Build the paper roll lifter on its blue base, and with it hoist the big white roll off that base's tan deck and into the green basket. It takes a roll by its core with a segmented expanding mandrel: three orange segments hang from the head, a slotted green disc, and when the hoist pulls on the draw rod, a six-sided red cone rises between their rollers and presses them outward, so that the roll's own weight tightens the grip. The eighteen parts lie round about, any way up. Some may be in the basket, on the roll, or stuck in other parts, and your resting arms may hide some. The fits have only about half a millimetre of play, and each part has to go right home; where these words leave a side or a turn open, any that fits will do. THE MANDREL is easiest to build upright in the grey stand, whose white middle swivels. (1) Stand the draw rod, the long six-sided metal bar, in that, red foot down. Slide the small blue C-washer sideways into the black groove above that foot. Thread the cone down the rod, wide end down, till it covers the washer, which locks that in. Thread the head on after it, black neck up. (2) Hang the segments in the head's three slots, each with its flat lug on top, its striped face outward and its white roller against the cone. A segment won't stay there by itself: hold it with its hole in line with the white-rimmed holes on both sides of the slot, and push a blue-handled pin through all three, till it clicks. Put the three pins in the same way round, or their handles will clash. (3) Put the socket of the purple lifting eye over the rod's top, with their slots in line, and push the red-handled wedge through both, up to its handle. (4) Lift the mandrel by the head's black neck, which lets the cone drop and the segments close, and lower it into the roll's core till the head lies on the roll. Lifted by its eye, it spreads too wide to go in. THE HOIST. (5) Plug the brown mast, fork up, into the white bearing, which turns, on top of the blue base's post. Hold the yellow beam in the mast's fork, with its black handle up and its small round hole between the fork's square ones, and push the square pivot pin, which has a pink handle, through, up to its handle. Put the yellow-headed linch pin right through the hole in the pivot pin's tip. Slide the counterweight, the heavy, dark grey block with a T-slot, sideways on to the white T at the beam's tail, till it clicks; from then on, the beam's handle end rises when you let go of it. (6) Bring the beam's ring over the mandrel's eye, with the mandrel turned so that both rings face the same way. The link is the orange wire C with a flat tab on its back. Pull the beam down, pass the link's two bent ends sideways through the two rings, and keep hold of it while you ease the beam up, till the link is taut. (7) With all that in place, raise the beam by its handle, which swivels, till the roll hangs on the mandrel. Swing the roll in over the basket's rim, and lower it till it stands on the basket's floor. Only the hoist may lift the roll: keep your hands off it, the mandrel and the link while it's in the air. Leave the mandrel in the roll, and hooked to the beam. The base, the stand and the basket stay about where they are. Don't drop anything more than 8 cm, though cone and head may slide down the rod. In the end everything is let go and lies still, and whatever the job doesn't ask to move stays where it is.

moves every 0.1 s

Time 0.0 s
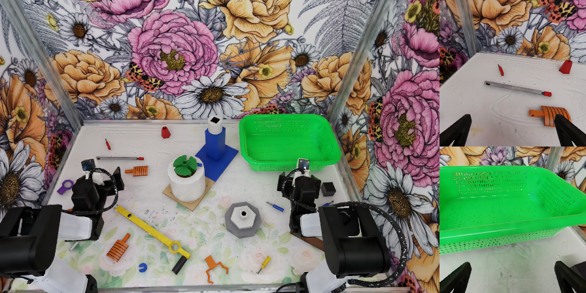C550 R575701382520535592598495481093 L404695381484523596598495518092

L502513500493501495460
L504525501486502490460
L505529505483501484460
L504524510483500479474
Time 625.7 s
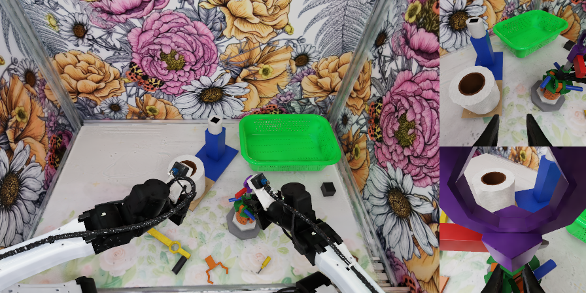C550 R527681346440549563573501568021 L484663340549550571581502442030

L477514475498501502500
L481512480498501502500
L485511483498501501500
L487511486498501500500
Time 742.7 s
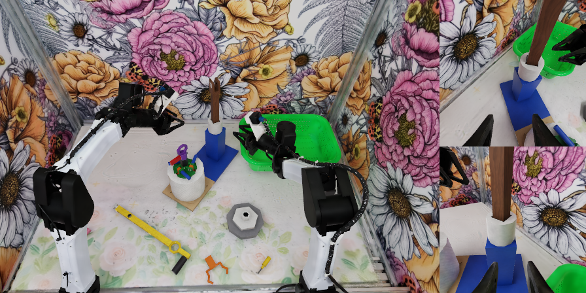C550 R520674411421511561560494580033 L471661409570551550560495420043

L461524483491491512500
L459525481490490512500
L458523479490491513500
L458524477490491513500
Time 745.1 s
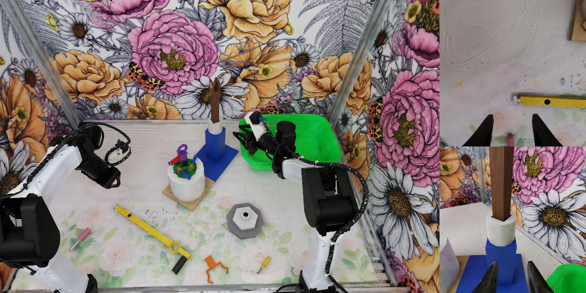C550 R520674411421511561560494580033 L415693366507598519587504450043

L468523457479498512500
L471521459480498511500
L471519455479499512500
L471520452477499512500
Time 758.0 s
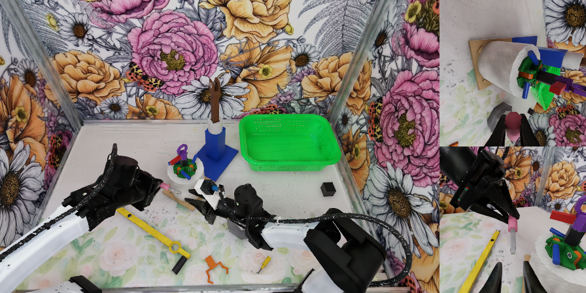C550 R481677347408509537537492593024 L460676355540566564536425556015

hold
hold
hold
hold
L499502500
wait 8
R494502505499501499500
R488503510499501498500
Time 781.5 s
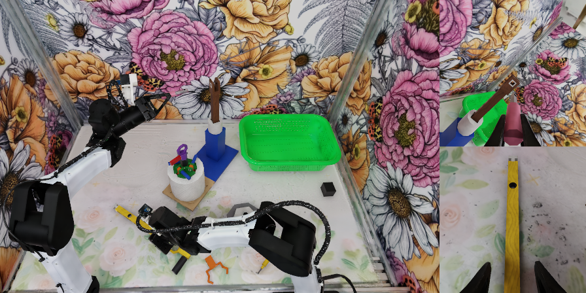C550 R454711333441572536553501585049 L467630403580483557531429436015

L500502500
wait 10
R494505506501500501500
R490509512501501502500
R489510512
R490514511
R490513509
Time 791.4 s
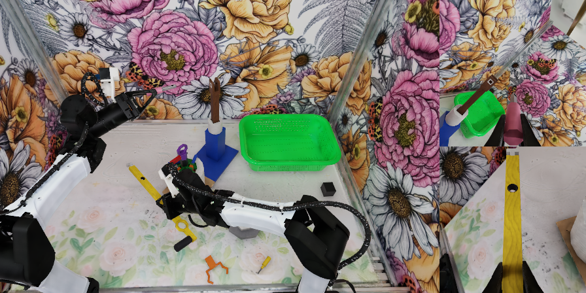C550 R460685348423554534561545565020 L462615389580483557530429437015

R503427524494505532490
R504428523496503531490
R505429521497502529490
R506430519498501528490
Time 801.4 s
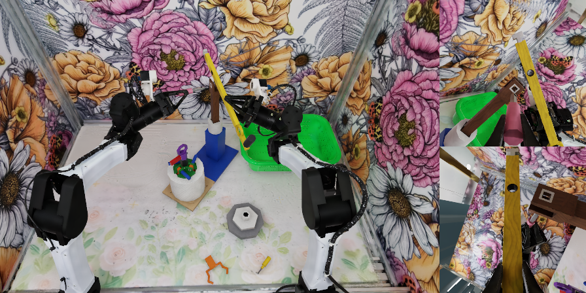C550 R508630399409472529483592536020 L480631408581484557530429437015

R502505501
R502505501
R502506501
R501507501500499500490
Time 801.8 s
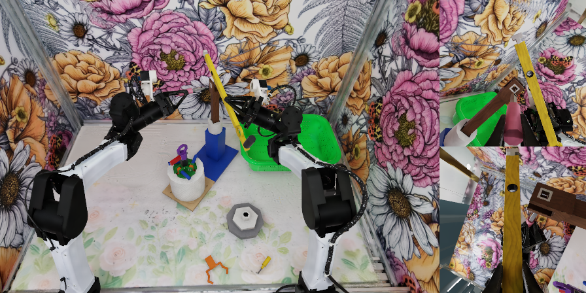C550 R508630398409472529483592536020 L480631408581484557530429437015

R501506502
R501506502
R502505502
R502505502
R502505503
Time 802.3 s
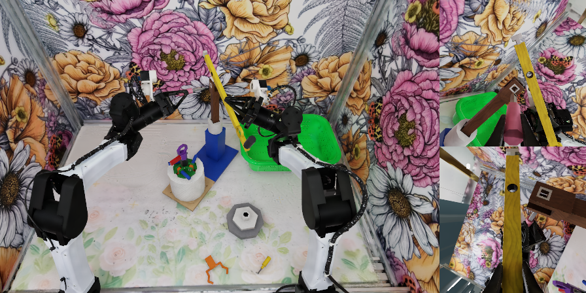C550 R508630398408472528483592536020 L480631408581484557530429437015

R501505502
R501505503
R500506503
R500507504
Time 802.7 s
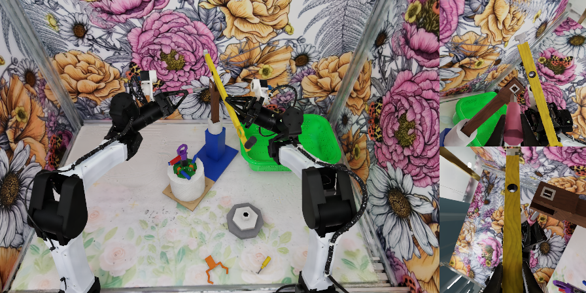C550 R509630398408471528483591537020 L480631408581484557530429437015

R500507504
R500505503
hold
hold
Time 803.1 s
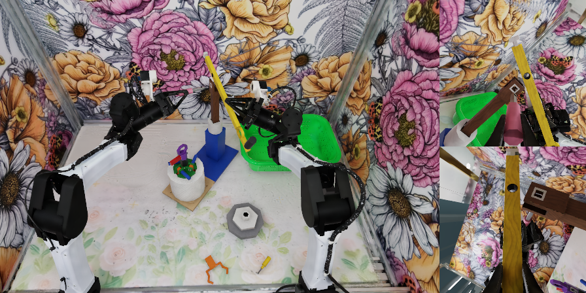C550 R509632399408472528483592536020 L480631408581484557530429437015

hold
R498500499
R497501498501500499490
R497502498
R497504498
R498504498502501500490
R498505498
R498505498
R499507499
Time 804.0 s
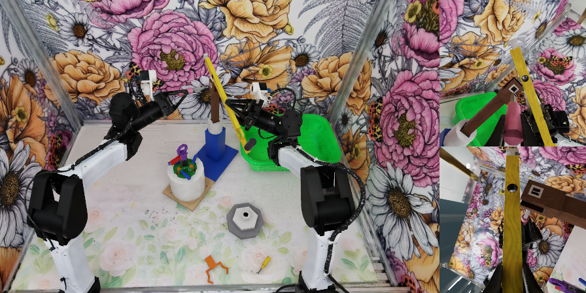C550 R509633398408472528483592536020 L480631408581484557530429437015

R499509500
R499510501
R498511501
R499510500
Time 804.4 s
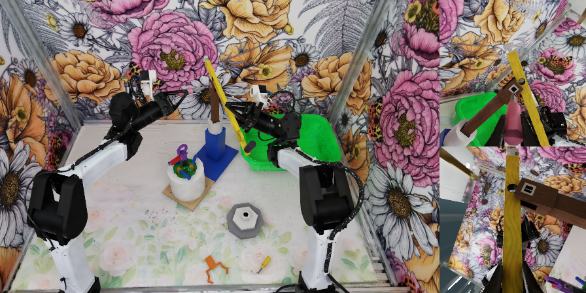C550 R509636398408472528483592536020 L480631408581484557530429437015

R499510500
R499510500
R498510501
R498511501500501499490
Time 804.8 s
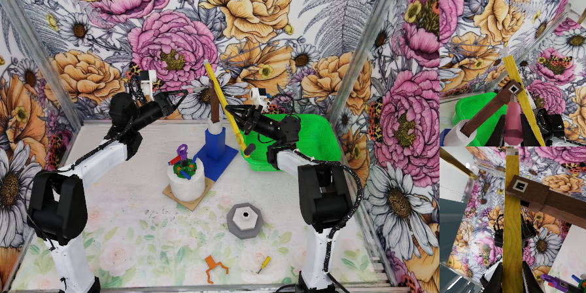C550 R509638398408472528483592536020 L480631408581484557530429437015

R498509502
R499506501
R499504501
R498504501
R498504500
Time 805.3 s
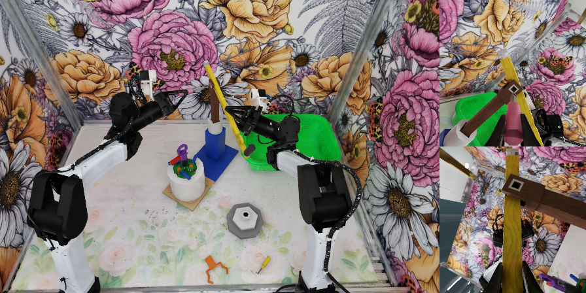C550 R509639398408472528483592536020 L480631408581484557530429437015

R498504500
R499504501
R499502501
hold
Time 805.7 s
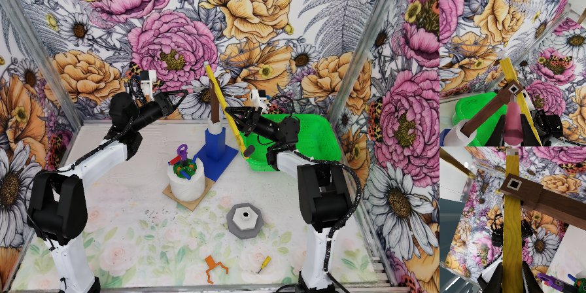C550 R509640399408472528484591537020 L480631408581484557530429437015

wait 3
R499501501
hold
hold
R500501502
R500501502
R500501502
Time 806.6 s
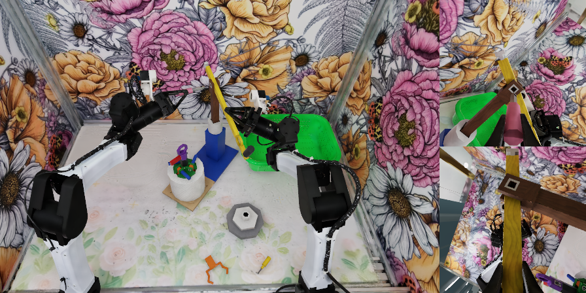C550 R508641399408472529484592537020 L480631408581484557530429437015

hold
R500500501
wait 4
L501501502
L503501504499499500490
L505500504
L507499505
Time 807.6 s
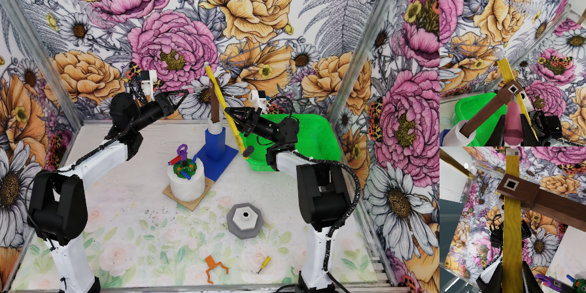C550 R508641399408472529484592537020 L480631408581484557530429437015

L506500505
L505502506
L504506508
L504507508
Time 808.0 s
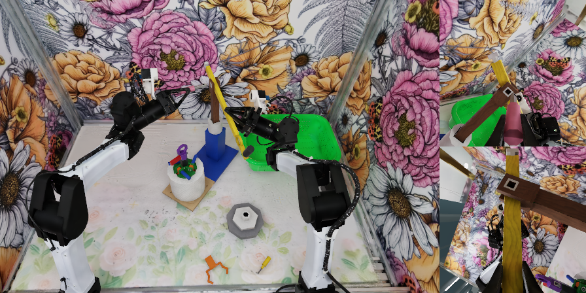C550 R508641399408472529484592537020 L482628408580482557530430435015

L505508508498500501490
L505510508
L505512509497500502490
L504512509497500502490
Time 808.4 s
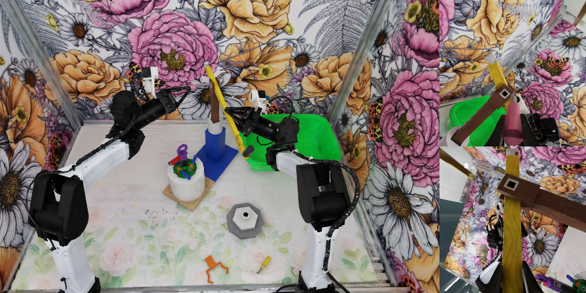C550 R508641399408472529484592537020 L482627408581481556529430435015

L503513509497500502490
L503515509497500502490
L503516510496500502490
L503515509497500502490
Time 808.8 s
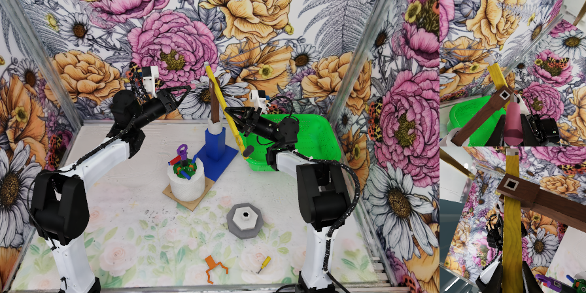C550 R508641399408472529484592537020 L482627409581482556530430435015

L502514507497500502490
L501509504
L501502501
hold
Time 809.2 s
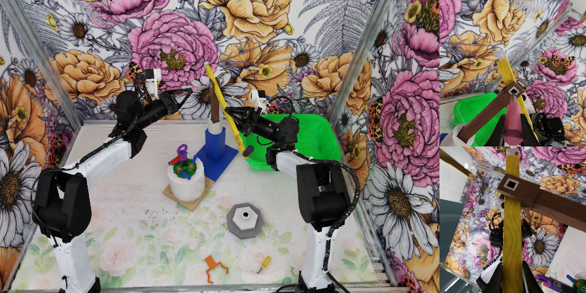C550 R508641399408472529484592537020 L483631410581485557531429437015

L500498499
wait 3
L501499500
L502500501499500500490
L502499501
L503499501
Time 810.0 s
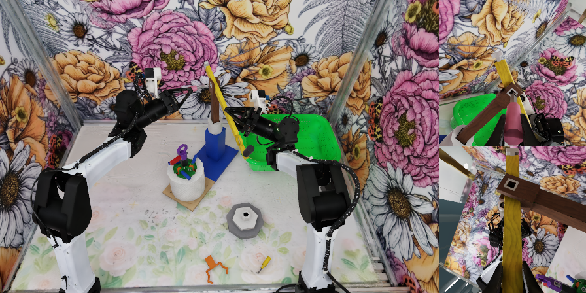C550 R508641399408472529484592537020 L483630410581484557531429436015

L503501502
L502503502
L501504502
L501504502
L501504502
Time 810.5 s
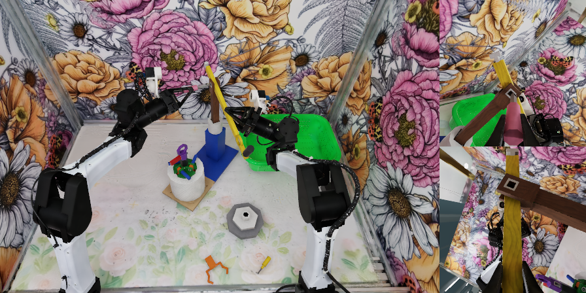C550 R508641399408472529484592537020 L484629410581484557531429437015

L501503502
L500502501
hold
hold
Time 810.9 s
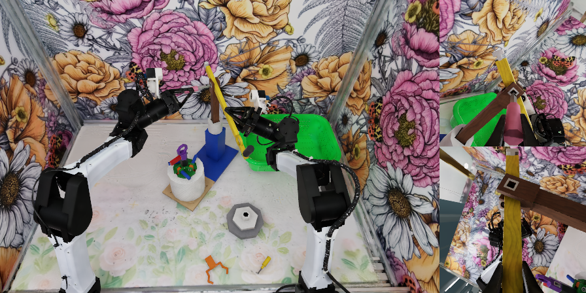C550 R508641399408472529484592537020 L484631411581485557531428438015

hold
L499499501501500499490
L497499502
L499499502
L501499500
L501497500
L501496500
L501496500
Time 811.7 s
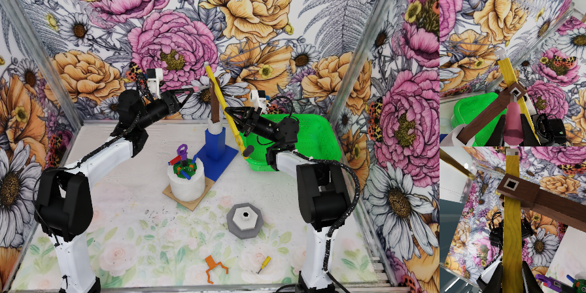C550 R508641399408472529484592537020 L484631411581486557531428438015

L502496500
L502498500
L502498500
L503498501
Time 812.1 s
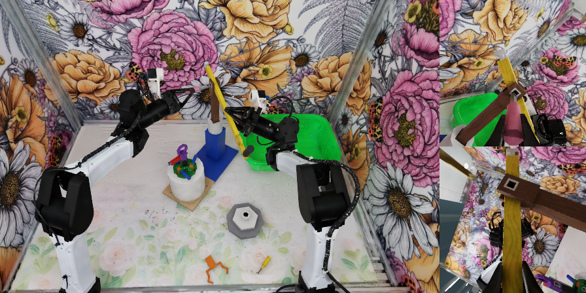C550 R508641399408472529484592537020 L484631411581486557531428438015

L503497501
L503496501
L504496500
L504497499
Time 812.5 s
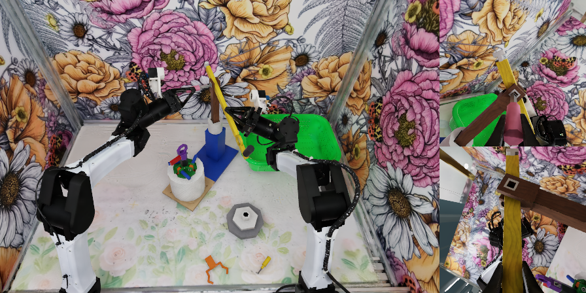C550 R509641399408472529484592537020 L485631411581485557531428437015

L502498499
hold
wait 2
L504499502
L507499503
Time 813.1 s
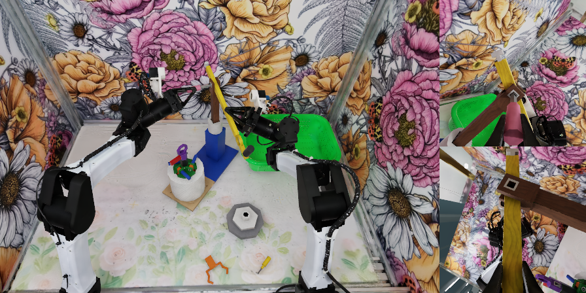C550 R509641399408472529484592537020 L486630412581485557531428437015

L510499504
L511499504
L510499504
L510499503
